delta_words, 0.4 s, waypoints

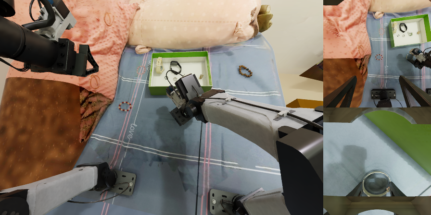R 37 545 234, -23 93 30, 79 0 62, 59. L -240 256 252, 9 90 43, 98 -1 -18, 92. Camera 565, -8 90 43, 100 8 0

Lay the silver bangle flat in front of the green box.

R left 2 tipleft 1 close 6 L right 0
